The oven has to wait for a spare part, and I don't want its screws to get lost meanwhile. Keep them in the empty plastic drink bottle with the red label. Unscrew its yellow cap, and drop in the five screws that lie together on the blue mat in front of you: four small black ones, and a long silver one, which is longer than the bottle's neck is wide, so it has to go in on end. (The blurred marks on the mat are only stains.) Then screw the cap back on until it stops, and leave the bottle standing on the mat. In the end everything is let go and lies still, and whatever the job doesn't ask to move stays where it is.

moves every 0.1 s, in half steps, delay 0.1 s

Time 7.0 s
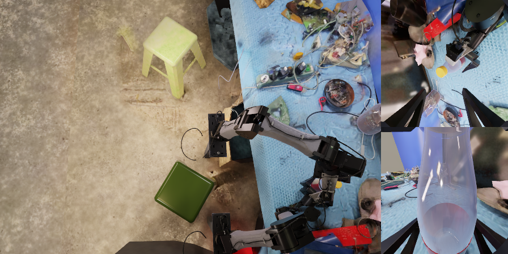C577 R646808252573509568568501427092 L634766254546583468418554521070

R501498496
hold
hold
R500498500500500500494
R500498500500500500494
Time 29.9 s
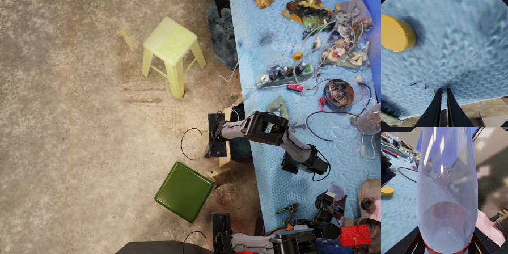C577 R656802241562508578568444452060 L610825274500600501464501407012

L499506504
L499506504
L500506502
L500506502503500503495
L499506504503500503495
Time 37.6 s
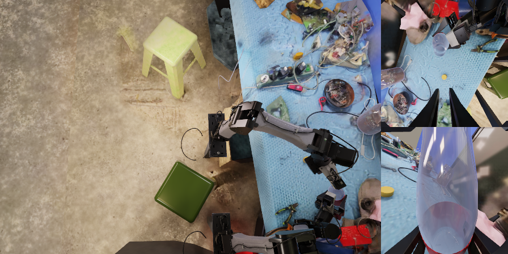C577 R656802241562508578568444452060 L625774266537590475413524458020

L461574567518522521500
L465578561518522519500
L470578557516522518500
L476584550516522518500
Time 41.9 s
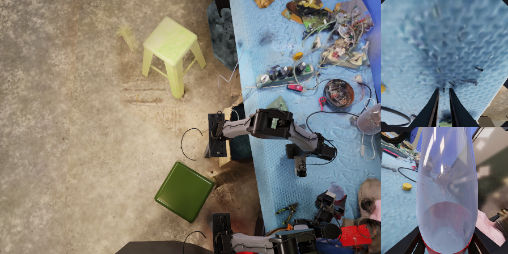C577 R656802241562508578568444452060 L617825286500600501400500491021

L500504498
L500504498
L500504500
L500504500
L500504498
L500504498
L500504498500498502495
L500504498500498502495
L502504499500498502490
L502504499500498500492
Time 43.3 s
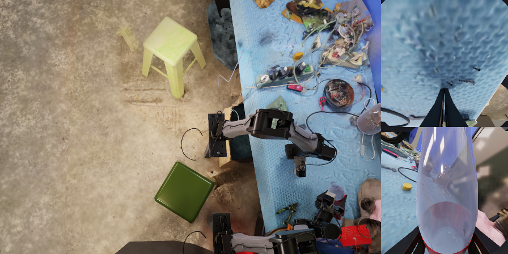C577 R656802241562508578568444452060 L616825286499600501400499491003

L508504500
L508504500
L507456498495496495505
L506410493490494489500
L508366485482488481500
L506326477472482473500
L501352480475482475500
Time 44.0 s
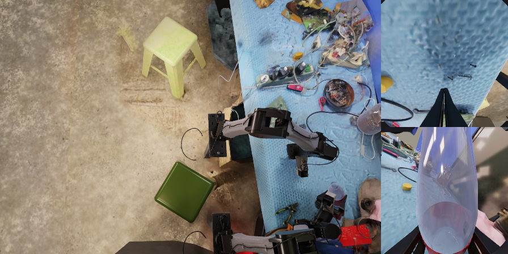C577 R656802241562508578568444452060 L618815284505600497401505489003

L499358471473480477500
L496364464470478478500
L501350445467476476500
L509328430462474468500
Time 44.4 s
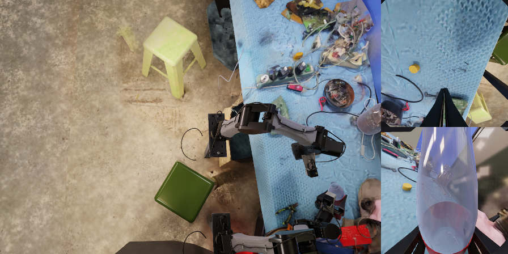C577 R656802241562508578568444452060 L620800281515598489403513481003

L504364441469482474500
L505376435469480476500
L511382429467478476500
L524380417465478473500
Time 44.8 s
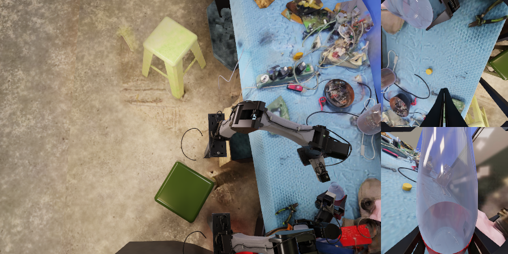C577 R656802241562508578568444452060 L623783271529593479407522470003

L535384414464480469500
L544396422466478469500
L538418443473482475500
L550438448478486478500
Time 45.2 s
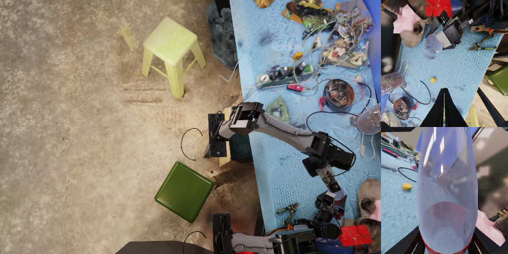C577 R656802241562508578568444452060 L626774260539588471411526462003

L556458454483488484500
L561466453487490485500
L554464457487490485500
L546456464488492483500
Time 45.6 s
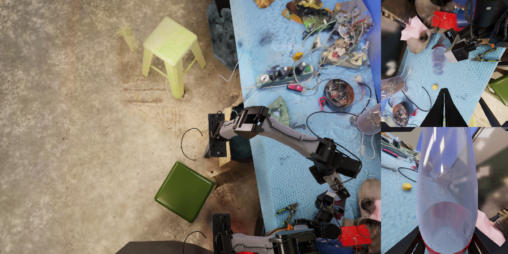C577 R656802241562508578568444452060 L633773253542586469414527457003

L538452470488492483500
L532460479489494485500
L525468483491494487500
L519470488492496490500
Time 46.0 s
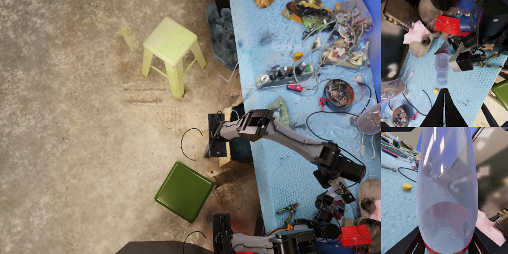C577 R656802241562508578568444452060 L636773250543585469415527456003

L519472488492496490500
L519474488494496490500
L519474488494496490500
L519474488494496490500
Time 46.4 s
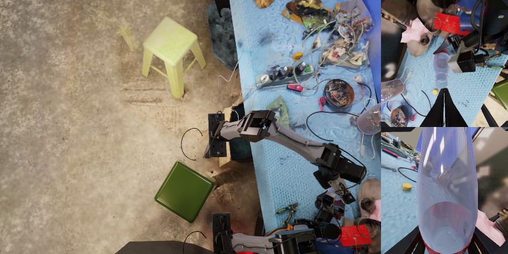C577 R656802241562508578568444452060 L636776250542586470414526456003

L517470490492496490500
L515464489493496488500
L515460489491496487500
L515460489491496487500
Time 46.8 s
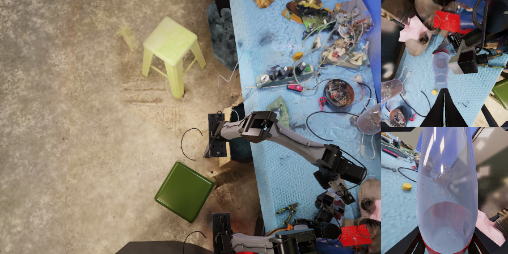C577 R656802241562508578568444452060 L637777250541586470414526456003

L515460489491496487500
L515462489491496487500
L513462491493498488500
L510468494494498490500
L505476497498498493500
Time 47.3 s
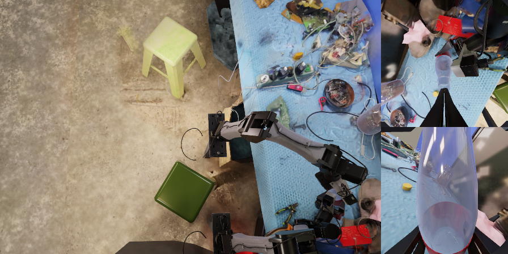C577 R656802241562508578568444452060 L638774249545584468416528454003

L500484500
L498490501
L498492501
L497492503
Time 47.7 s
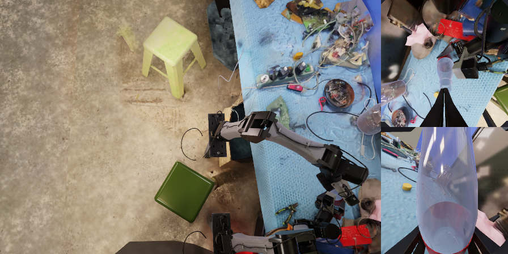C577 R656802241562508578568444452060 L639773248546583468416528453003

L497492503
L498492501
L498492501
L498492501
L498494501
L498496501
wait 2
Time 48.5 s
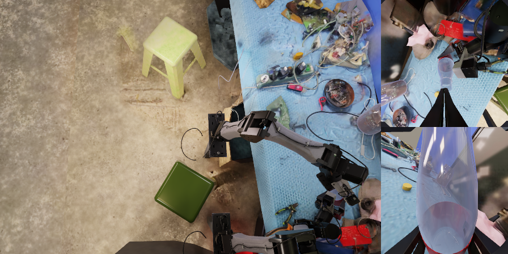C577 R656802241562508578568444452060 L639772248546582468416529453003

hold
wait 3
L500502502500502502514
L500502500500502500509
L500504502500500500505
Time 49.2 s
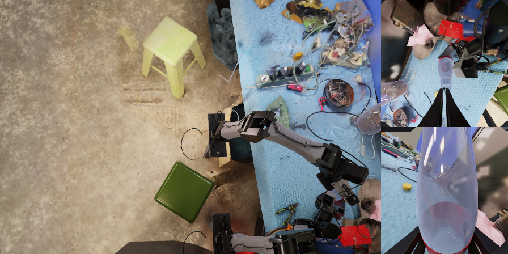C577 R656802241562508578568444452060 L639772248547582468416529453010

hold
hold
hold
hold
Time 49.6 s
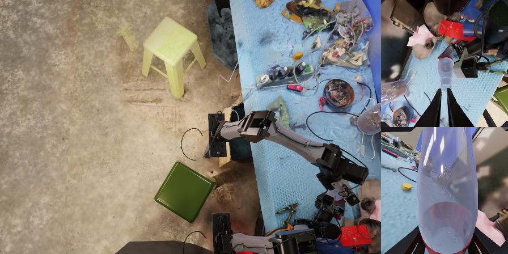C577 R656802241562508578568444452060 L639772248547582468416529453012

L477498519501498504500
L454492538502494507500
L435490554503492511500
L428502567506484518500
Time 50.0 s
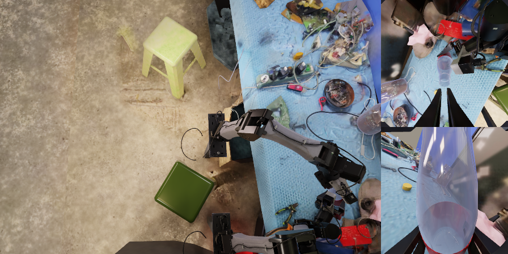C577 R656802241562508578568444452060 L634769251547582468417529453012

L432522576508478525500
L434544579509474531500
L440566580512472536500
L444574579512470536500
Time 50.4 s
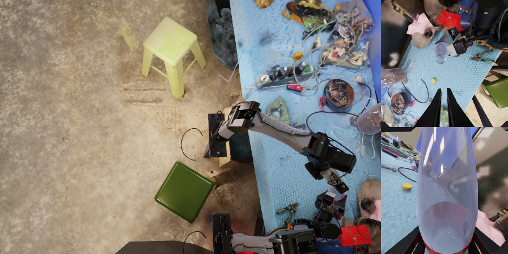C577 R656802241562508578568444452060 L624769261543586473419523446012

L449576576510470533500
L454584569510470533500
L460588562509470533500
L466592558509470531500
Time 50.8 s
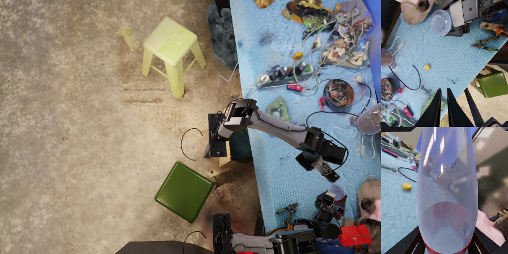C577 R656802241562508578568444452060 L619780271534592482424515437012

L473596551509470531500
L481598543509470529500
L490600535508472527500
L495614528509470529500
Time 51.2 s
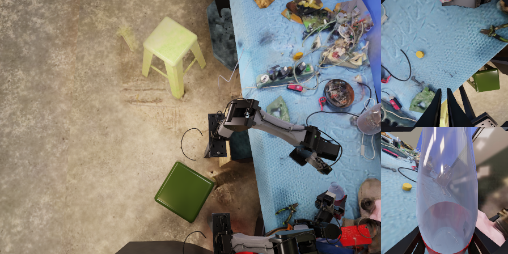C577 R656802241562508578568444452060 L615789277526596488430510429012

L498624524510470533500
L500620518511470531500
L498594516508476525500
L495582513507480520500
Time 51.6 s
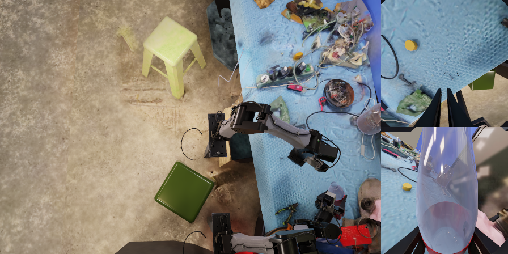C577 R656802241562508578568444452060 L616804279515599494439504421012

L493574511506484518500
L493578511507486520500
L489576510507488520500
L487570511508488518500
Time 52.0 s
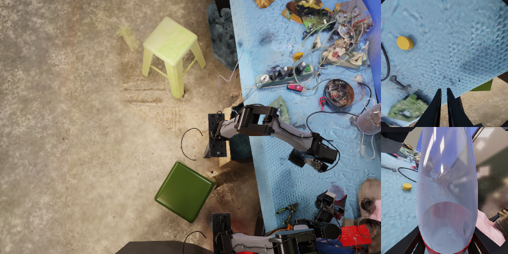C577 R656802241562508578568444452060 L617810279512599495443503418012

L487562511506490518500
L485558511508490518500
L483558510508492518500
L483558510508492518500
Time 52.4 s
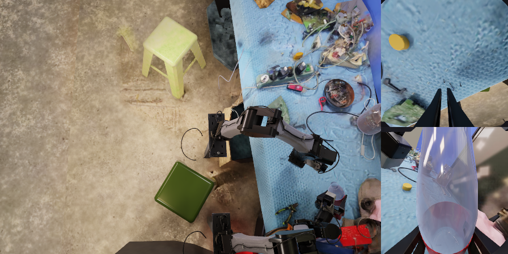C577 R656802241562508578568444452060 L618814279511599496445503417012

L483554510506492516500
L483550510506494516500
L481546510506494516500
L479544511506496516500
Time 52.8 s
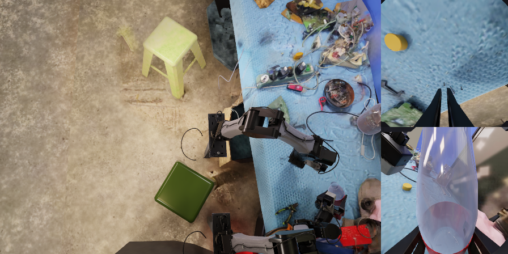C577 R656802241562508578568444452060 L618816278511599496446502416012

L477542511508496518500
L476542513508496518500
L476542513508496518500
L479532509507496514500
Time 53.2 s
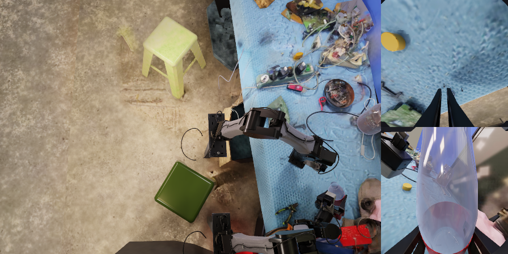C577 R656802241562508578568444452060 L618818279509600497447502415012

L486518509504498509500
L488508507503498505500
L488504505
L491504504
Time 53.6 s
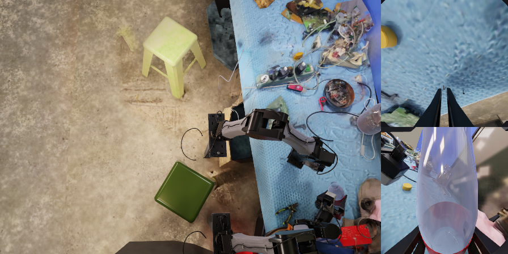C577 R656802241562508578568444452060 L617821279506600499448502415012

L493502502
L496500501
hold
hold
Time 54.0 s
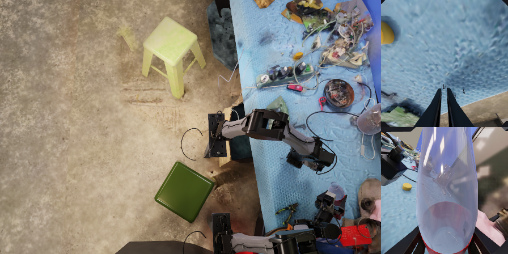C577 R656802241562508578568444452060 L616821280505600499448502415012

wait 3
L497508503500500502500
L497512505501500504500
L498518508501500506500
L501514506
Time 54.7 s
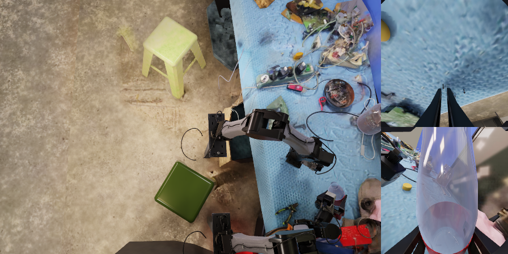C577 R656802241562508578568444452060 L615822280503600500448501414012

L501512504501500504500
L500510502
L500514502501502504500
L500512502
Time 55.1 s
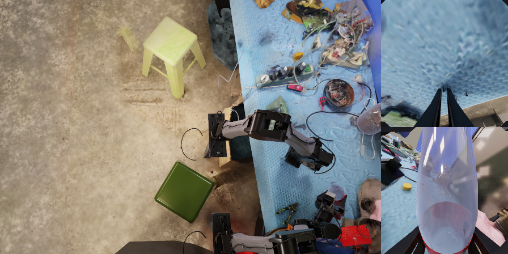C577 R656802241562508578568444452060 L615824281500600501449501414012

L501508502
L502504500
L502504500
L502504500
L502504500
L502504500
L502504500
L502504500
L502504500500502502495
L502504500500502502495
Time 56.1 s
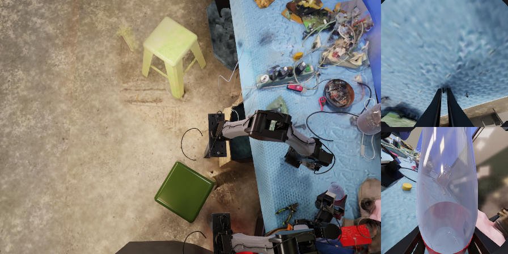C577 R656802241562508578568444452060 L614825281500600501449500414009

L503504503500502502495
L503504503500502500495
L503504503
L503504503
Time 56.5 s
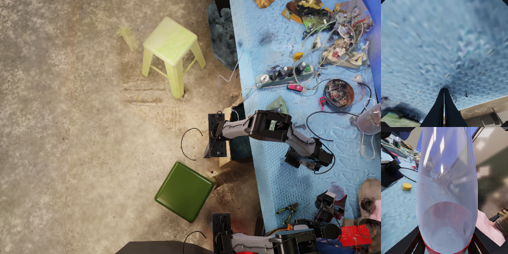C577 R656802241562508578568444452060 L614825281499600500448500414003

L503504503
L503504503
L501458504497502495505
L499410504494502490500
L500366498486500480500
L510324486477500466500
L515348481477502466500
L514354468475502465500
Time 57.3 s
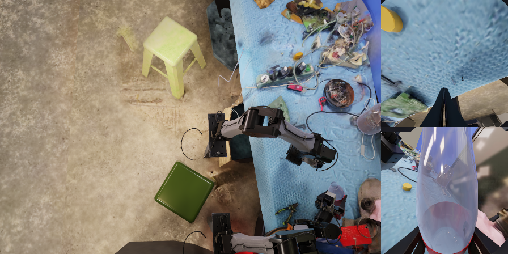C577 R656802241562508578568444452060 L614808282508600497450501414003

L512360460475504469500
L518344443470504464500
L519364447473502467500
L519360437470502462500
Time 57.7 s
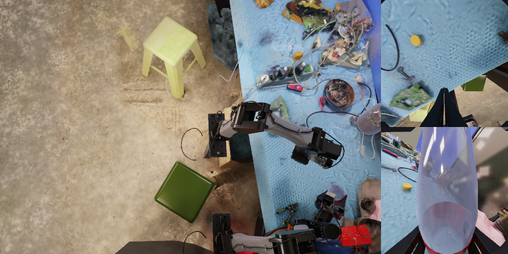C577 R656802241562508578568444452060 L617795279517598490449501414003

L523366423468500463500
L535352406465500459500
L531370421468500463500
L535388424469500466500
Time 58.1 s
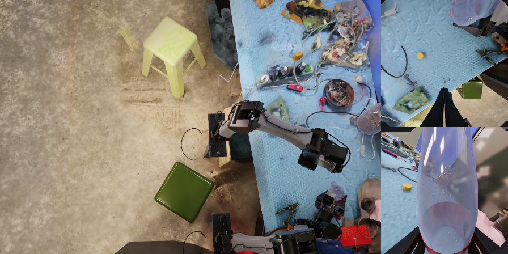C577 R656802241562508578568444452060 L621782270529594482448500415003

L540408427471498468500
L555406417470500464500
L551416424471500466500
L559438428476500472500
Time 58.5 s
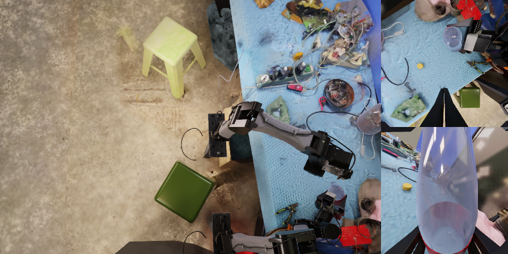C577 R656802241562508578568444452060 L626773261539589475448498414003

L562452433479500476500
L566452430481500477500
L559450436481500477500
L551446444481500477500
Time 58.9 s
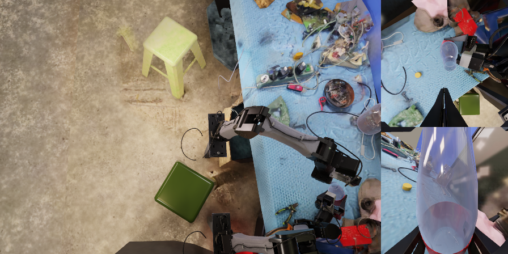C577 R656802241562508578568444452060 L632774255540587473448497414003

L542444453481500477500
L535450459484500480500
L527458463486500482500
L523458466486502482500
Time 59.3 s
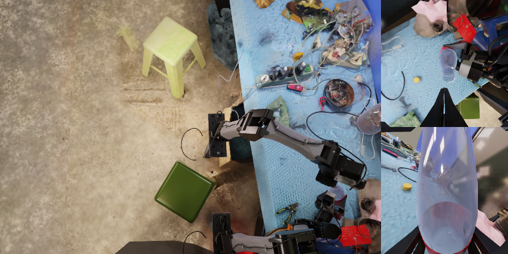C577 R656802241562508578568444452060 L635775253541587472449497414003

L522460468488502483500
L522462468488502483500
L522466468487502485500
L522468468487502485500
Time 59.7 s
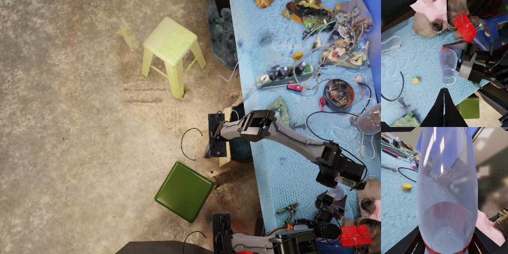C577 R656802241562508578568444452060 L636776252540587472449496414003

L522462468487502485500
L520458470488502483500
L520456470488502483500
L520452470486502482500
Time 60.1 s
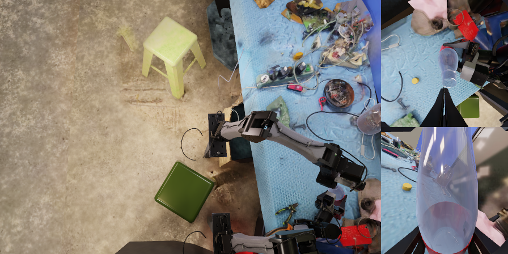C577 R656802241562508578568444452060 L636778252539588473449496414003

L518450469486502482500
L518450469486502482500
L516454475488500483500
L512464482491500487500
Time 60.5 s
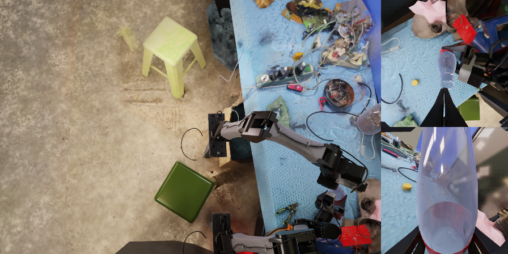C577 R656802241562508578568444452060 L638775250543585470448496415003

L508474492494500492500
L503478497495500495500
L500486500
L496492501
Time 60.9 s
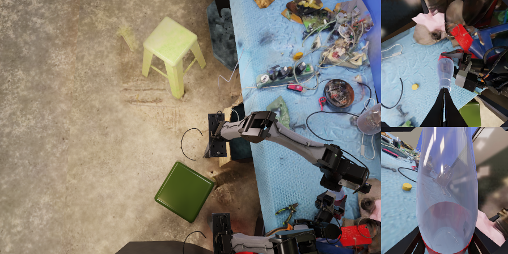C577 R656802241562508578568444452060 L639773248546583468448496414003

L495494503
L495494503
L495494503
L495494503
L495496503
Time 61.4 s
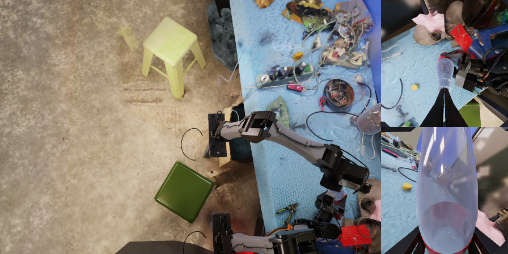C577 R656802241562508578568444452060 L639772248546583468448496415003

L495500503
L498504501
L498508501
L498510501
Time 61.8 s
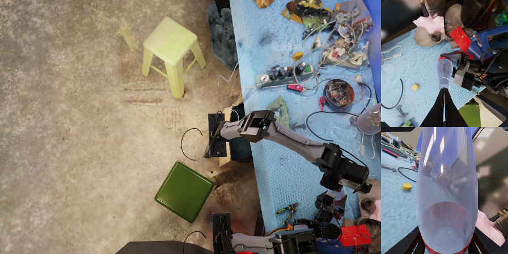C577 R656802241562508578568444452060 L639771248547582467448495415003

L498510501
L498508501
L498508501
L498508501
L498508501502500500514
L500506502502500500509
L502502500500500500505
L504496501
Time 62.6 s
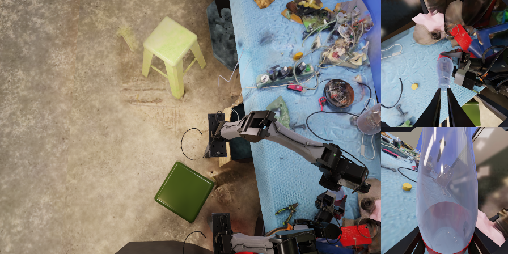C577 R656802241562508578568444452060 L638773248545583468448495415012

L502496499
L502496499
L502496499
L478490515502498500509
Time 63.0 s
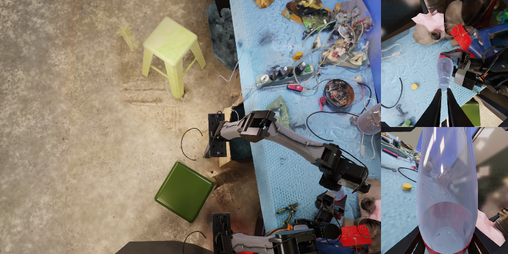C577 R656802241562508578568444452060 L638773248545583468448495415012

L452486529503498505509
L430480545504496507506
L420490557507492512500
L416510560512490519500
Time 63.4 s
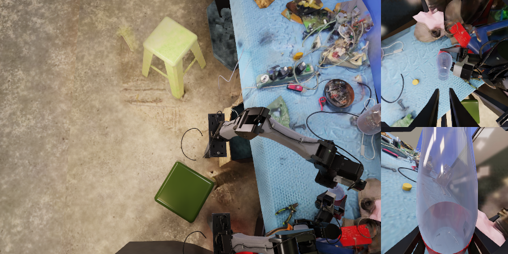C577 R656802241562508578568444452060 L631768253546583468448495415021

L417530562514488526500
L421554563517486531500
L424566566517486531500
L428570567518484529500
